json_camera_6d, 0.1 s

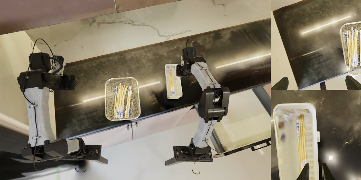R 294 -102 1039, 3 13 99, 100 3 -4, 22. L -334 -34 787, 3 1 100, 100 3 -3, 92. Camera 996, 0 -46 -89
{"right": {"position": [0.294, -0.102, 1.039], "rotation": [0.040, -0.992, 0.124, 0.999, 0.035, -0.040], "gripper": 0.022}, "left": {"position": [-0.334, -0.034, 0.787], "rotation": [0.032, -0.999, 0.007, 0.999, 0.031, -0.031], "gripper": 0.092}}

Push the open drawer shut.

{"right": {"position": [0.319, -0.068, 1.038], "rotation": [0.018, -0.991, 0.132, 1.000, 0.016, -0.022], "gripper": 0.017}, "left": {"position": [-0.334, -0.034, 0.787], "rotation": [0.031, -0.999, 0.006, 0.999, 0.031, -0.031], "gripper": 0.092}}
